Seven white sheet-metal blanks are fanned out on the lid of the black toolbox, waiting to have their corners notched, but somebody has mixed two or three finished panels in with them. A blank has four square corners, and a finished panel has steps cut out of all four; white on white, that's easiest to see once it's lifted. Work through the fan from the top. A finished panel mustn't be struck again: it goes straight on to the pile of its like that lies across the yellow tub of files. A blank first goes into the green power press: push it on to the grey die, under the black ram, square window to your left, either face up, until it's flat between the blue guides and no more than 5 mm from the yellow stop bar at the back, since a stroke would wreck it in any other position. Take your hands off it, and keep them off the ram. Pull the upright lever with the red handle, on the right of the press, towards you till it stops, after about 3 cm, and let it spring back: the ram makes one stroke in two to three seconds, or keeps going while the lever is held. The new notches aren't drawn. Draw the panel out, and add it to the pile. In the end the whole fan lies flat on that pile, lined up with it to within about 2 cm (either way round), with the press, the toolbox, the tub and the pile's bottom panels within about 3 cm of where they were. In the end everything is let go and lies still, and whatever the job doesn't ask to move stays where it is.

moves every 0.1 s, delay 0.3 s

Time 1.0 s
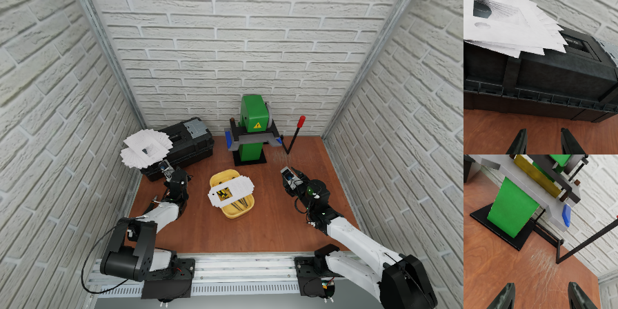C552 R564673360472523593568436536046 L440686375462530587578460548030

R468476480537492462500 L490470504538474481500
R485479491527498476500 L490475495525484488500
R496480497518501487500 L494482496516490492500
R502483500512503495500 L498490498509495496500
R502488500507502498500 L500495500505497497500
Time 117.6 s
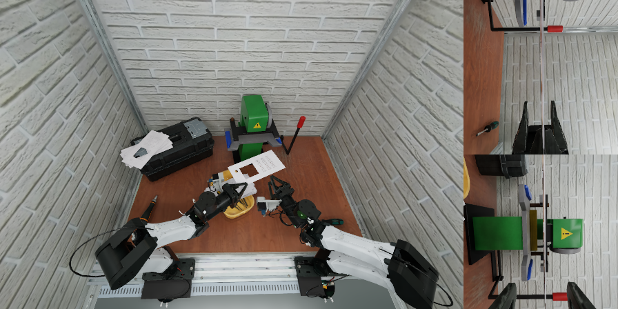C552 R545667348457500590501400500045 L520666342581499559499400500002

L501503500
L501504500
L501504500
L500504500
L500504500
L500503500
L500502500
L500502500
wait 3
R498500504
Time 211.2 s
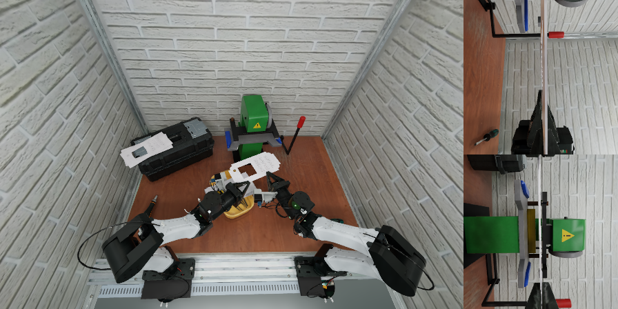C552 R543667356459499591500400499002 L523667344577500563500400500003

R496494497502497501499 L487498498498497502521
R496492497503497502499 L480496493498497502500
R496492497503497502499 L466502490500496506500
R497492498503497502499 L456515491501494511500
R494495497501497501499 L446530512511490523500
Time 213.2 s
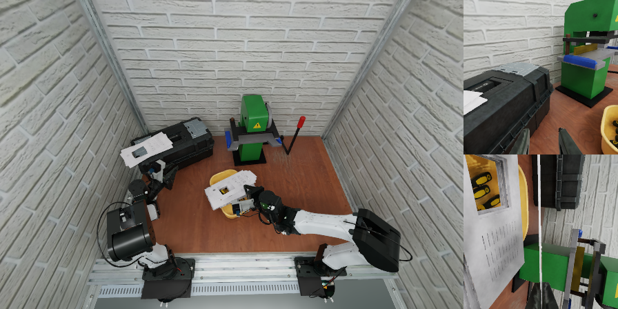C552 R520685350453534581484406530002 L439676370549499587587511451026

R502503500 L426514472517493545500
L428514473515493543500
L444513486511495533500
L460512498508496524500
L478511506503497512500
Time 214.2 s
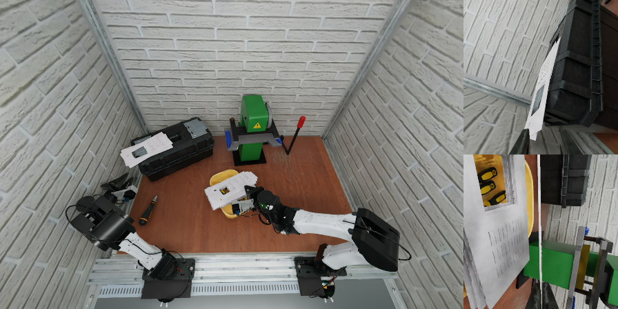C552 R521687350456537582483407533002 L395677359537498593538591486026

L490511502495495491500
L490511502495495491500
L491510502495496491500
L492509501495496492500
L494506501496496493500
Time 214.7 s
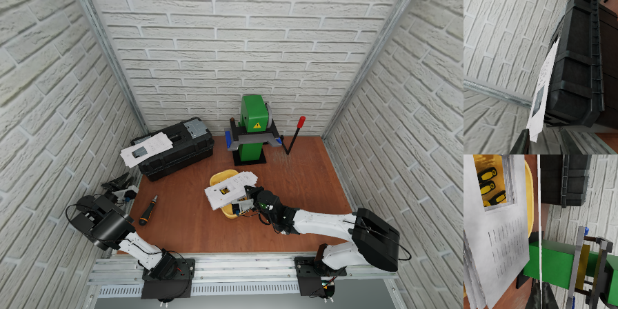C552 R521687350456537582483407533002 L395678359538498593537592487026

L496505501497498495500
L498502500499499497500
hold
hold
hold
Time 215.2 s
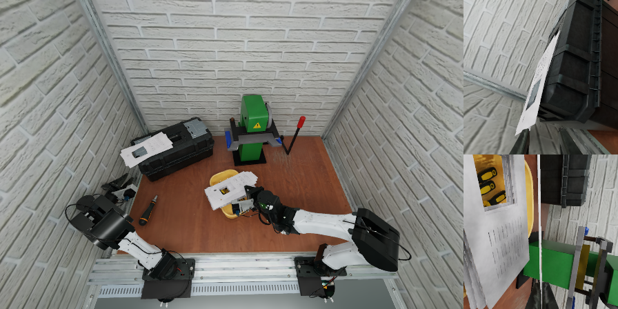C552 R521687350456537582483407533002 L393680360535500594543589484026

hold
hold
hold
hold
hold
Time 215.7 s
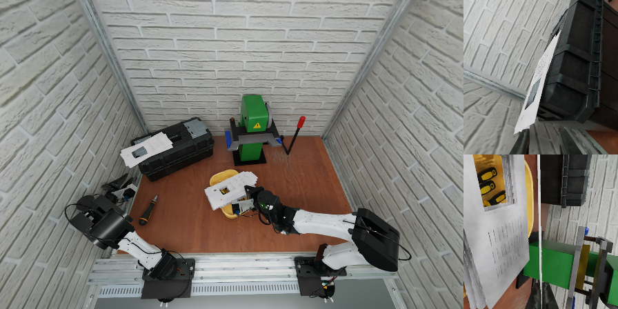C552 R521687350456537582483407533002 L393680360534500594545588484026

R501505500 L501501504502500506500
R502510499 L501501508504500512500
R503516500500500499499 L501500518509500526500
R504525500 L500500527513499537500
R505529499499501497499 L500500533513499536500
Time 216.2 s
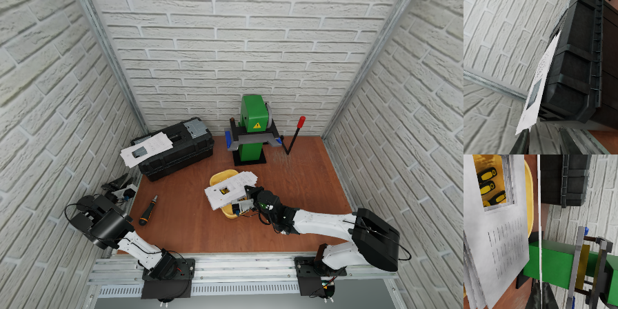C552 R521686350456537582483407533002 L393680360534499594542589485026

R505527498499501497499 L499502533511498531500
R503515499 L497503528507497520500
R502506500501501500499 L496503522504497512500
R503506500500500499533 L497503514502497506500
R504509499499501498533 L497502509500498503500
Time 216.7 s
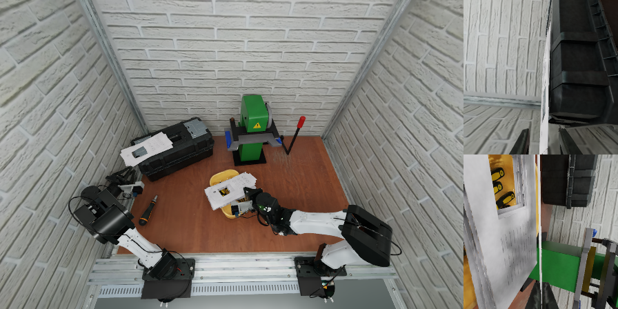C552 R520691350456537582483407533002 L394679370536499593508600498026

R506517497495500495521 L499502505
R508524495491500493500 L499500504
R510534491484500488500 L500500503
R512540488478499485500 L500500503
R513538487472499483500 L501499503
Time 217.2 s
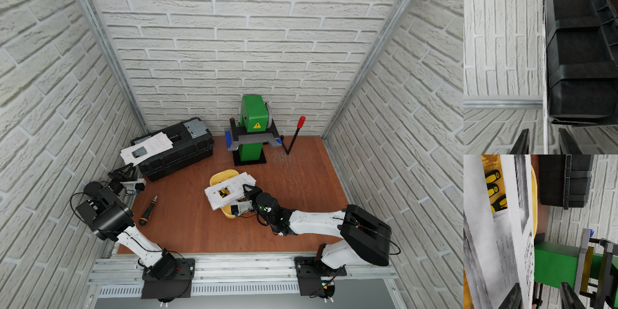C552 R520691350455536582484407532033 L393680374534499594501600500026

R515536485468500481500 L501499502
R516530487468500482500 L501499501500500501474
R516528488469500482500 L500499500501500501474
R517531489471500483500 L500498500501500501491
R517532488472500483500
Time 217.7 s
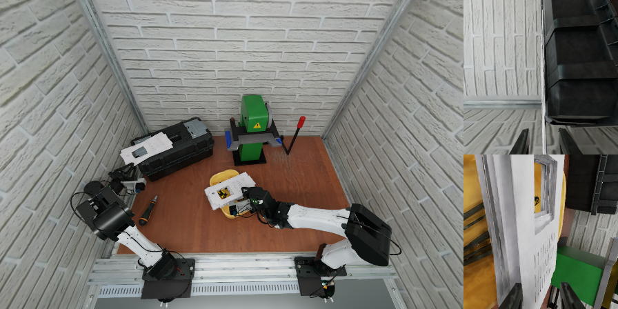C552 R519695349459557571473418550033 L393681375534500594501600500018

R517529489476501485500 L500497500
R515525491480501487500 L500495500
R516516488485501490500 L502484498
R516509485489501492500 L503474496
R522499479491510500500 L519463490500502500499
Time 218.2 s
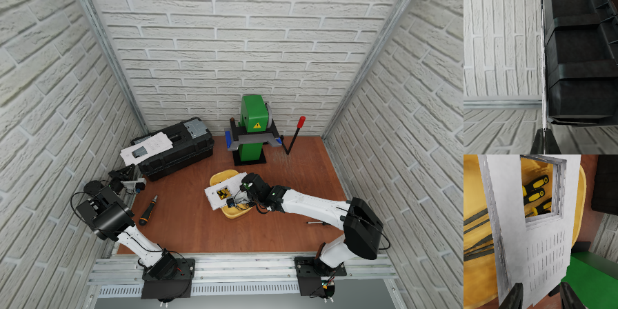C552 R518695350466575556466434567033 L393680375534500594500600500002

R526489476492518508500 L535456484502504501499
R530484477492533522513 L559459476502508501499
R532490478491544532513 L575467471500510500499
R533500482489551541507 L582473468499511499499
R531502488489555547500 L582474467499511499499
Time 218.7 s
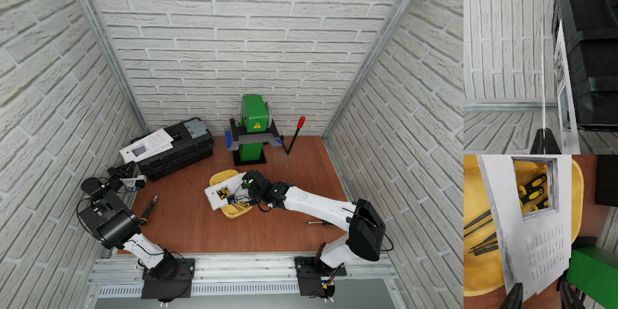C552 R520689348466577555477437574036 L399670372535500594499600501002

R529498492489555553500 L580476468499510499499
R526492495490554558500 L578479469498509498499
R525490496491551562500 L576481470497508497499
R524490496491548564500 L574483471496507497499
R522490498490543567500 L570492475495505496499
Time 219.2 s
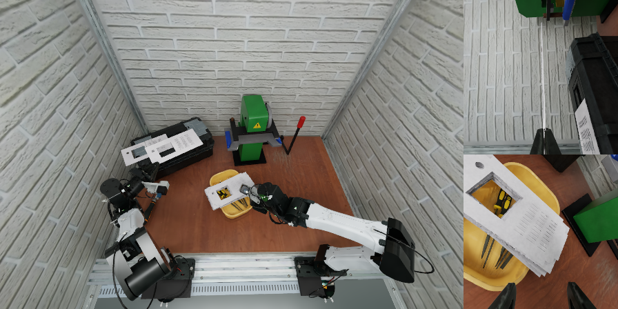C552 R529683341463563569553453571045 L434656360551498586497600504002

R519489500491540570500 L567500480494503497499
R517489501491535572500 L562516489493499497499
R515488500491531574500 L558526496494496498499
R515487500491526576500 L554533503496493499499
R515485500492522578500 L551530506499490499499
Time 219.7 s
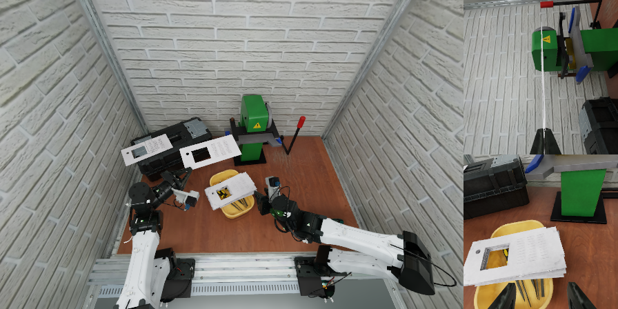C552 R534675339461539584592524531045 L470646346568496573500600505002

R514486503492517574500 L551521508504490498499
R512486506493513571500 L552510508509490495499
R506490513495508553500 L545496508512490492499
R503498518496505536500 L539486508514491490499
R503504516497503519500 L521470508515491487499
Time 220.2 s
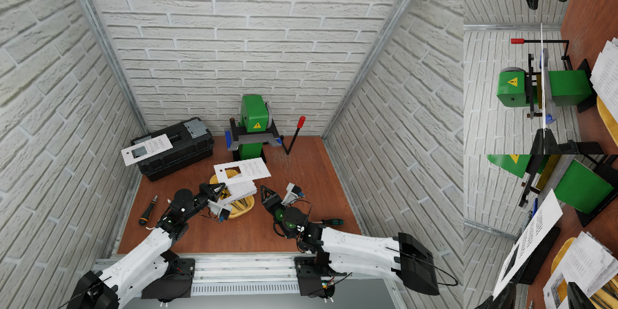C552 R537668339462511592539592505045 L501668341573513567493599489002

R503507511498501509500 L510462509514493486499
R501508504499499503500 L501457508513494486499
R501510502 L499458507512496486499
R501514502498500497500 L501463504510498488499
R501516502497500495500 L501467503509499490499
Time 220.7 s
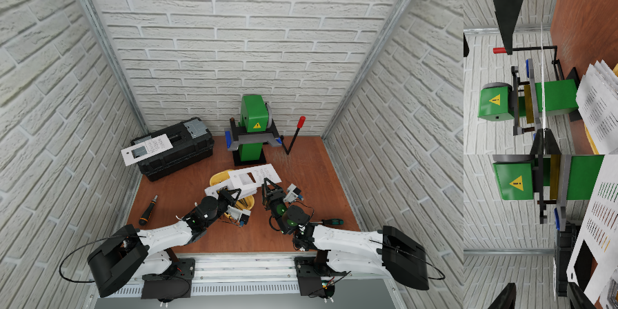C552 R537664344466498594497600502045 L514677342569514571489599491002

R502518502497500494500 L501470502508500490499
R502516501497500494500 L502470502508500491499
R502515500497500494500 L502472501507500491499
R501514499497500495500 L502476501506500493499
R501510500498500496500 L501482500504500494499
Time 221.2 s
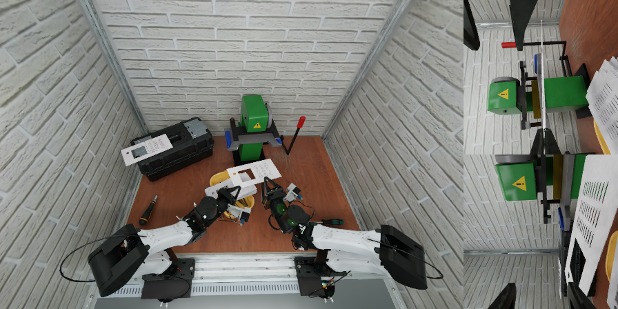C552 R537663345466496594494600502045 L514674343567509573493600495002

R501506500 L500489500503500496499
L500494500
hold
hold
L500502500
